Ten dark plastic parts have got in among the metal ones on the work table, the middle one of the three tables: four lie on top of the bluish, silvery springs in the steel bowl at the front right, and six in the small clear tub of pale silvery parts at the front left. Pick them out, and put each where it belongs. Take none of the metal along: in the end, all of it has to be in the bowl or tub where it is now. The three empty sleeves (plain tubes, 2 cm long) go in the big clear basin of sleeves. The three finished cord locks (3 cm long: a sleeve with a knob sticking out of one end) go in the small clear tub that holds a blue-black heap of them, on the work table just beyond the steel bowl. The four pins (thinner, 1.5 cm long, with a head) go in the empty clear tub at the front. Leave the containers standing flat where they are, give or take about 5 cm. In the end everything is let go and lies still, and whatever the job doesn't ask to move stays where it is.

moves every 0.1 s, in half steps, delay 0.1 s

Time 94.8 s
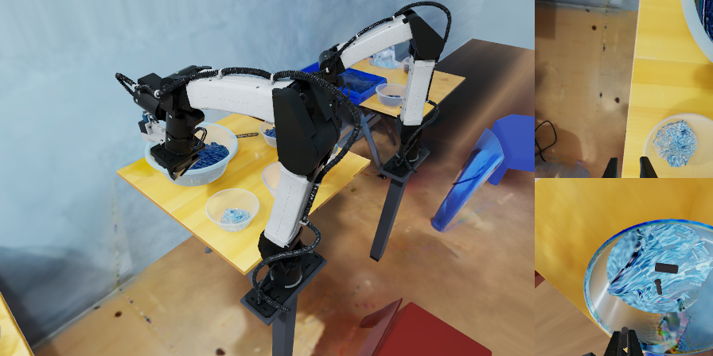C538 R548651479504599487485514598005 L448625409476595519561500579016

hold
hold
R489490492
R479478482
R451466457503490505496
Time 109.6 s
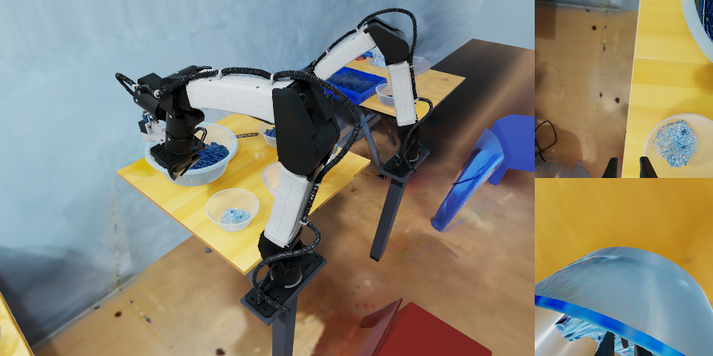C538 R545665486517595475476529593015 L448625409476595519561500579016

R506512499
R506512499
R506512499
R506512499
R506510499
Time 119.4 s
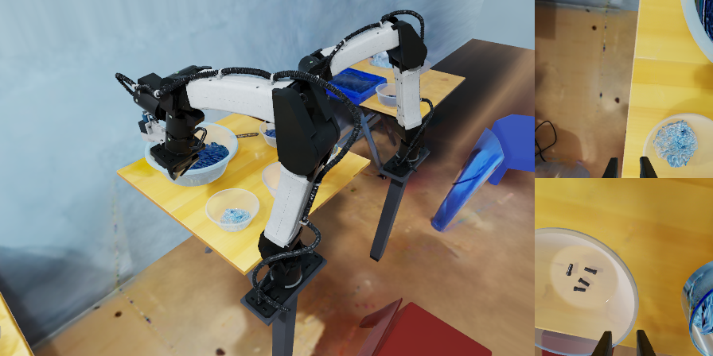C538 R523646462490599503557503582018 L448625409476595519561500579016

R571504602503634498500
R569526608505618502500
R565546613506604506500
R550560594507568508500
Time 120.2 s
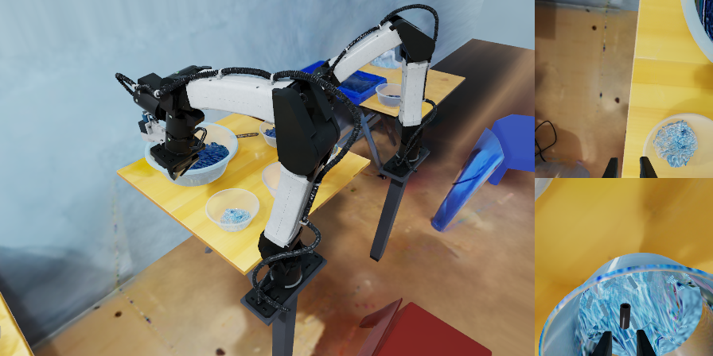C538 R539661486499599511599500512018 L448625409476595519561500579016

R502508515503504505500
R509502516
R513500516
R515500515
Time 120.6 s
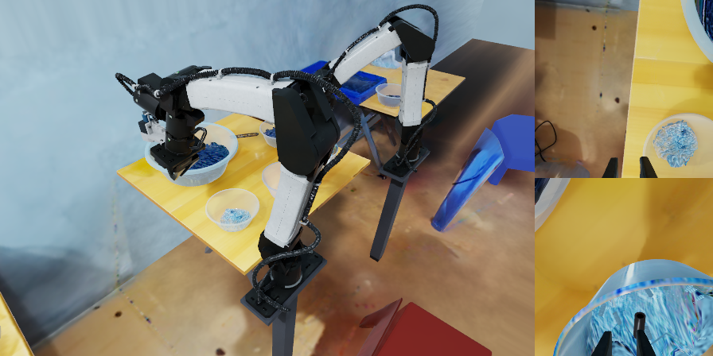C538 R536663486494599511599504512018 L448625409476595519561500579016

R518500515
R516500512
R511496508
R506494503
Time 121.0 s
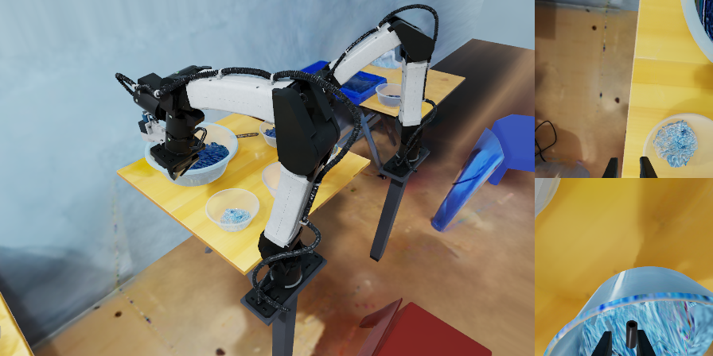C538 R538664488496599512599503510018 L448625409476595519561500579016

R503492501
R503492501
R503496501
R504498500
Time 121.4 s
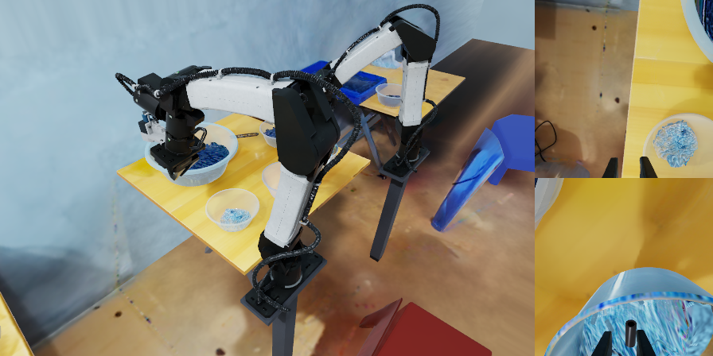C538 R538663488495599512599503510018 L448625409476595519561500579016

R504500500
hold
hold
hold
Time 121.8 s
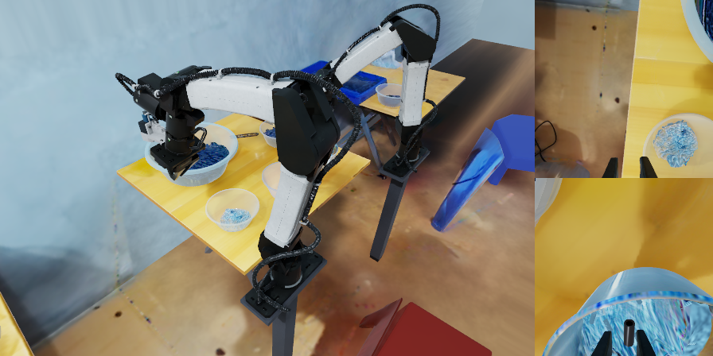C538 R538663488496599512599503510018 L448625409476595519561500579016

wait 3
R499504498
R499506498501500497500
R502514499500500496500
R503520498501502493500
R506524499500500491500
R508530498500500488500
R506530499500500488500
R506526499500500491500
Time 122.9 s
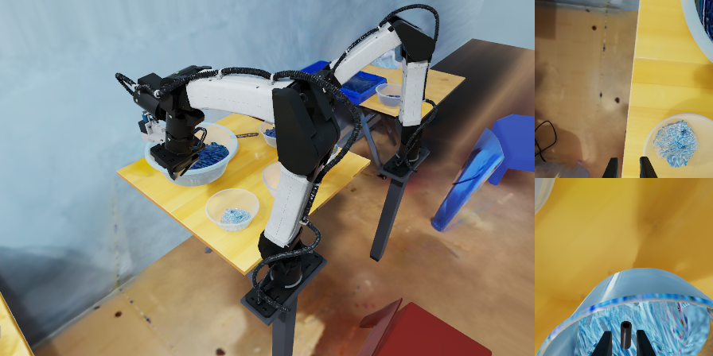C538 R539664488498599512600501510018 L448625409476595519561500579016

R503518498501500493500
R502516499499500494500
R502516499
R502516499
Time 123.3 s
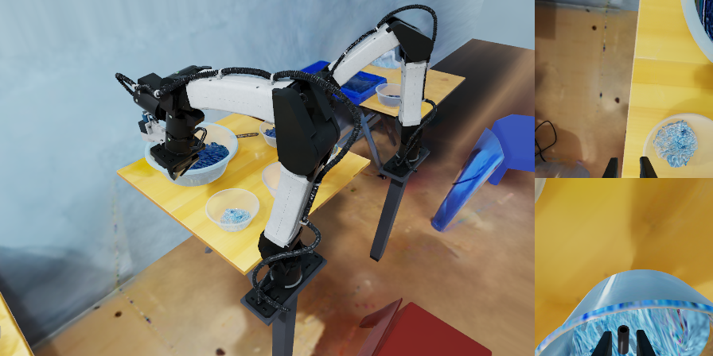C538 R539665488499599512600500510018 L448625409476595519561500579016

R502512499
R499506498
R497502499
R496502497
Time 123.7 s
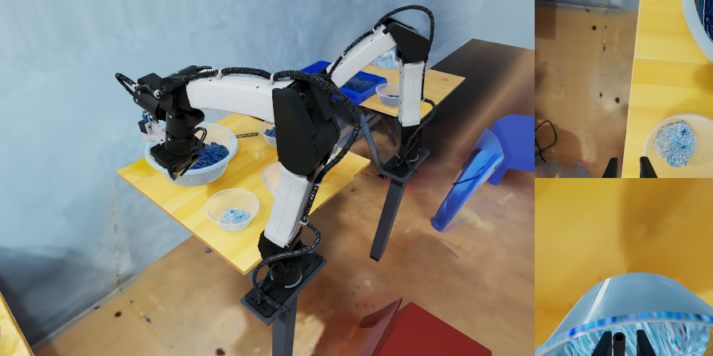C538 R540666488501599512599497510018 L448625409476595519561500579016

R496502497
R496500497
R496500497
R496500497
R496500497
R496500497
R496500497
R496500497
R496500497501500502482
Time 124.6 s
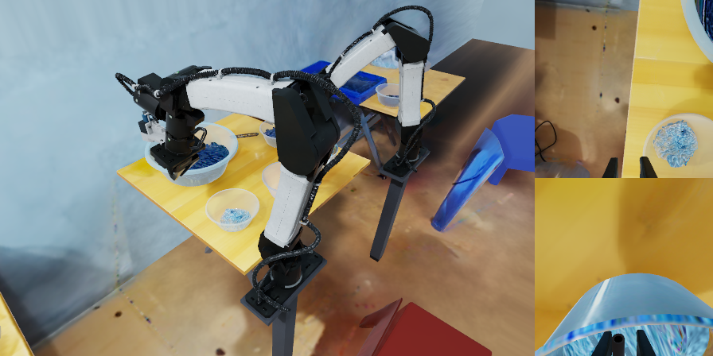C538 R540667488502599512599497510018 L448625409476595519561500579016

R496500497501500502482
R496502497499500503493
R497502499499500503493
R497502499499500503493
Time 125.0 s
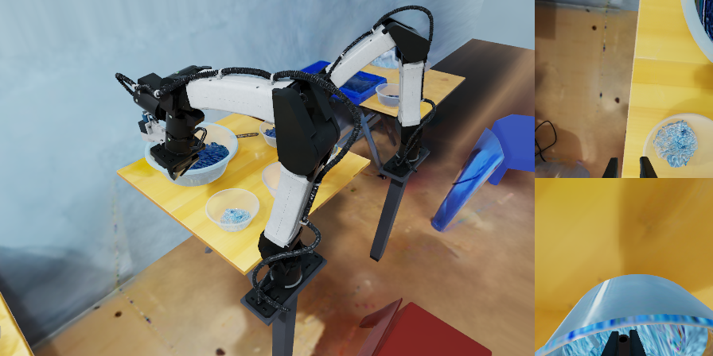C538 R540666489502599513599497510008 L448625409476595519561500579016

R494492497498500505493
R489480497499500510493
R489462497500500512493
R487444498501500513493
R489426497500500512493
R495412498500500509493
R503426498
R514444497
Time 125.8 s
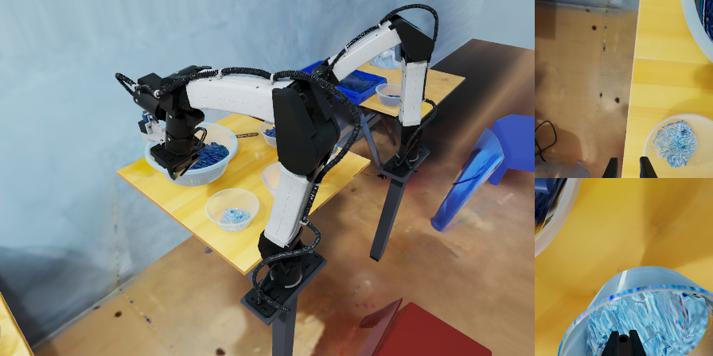C538 R537659489497599513600502509008 L448625409476595519561500579016

R520464498
R515470498
R509470500
R506470499
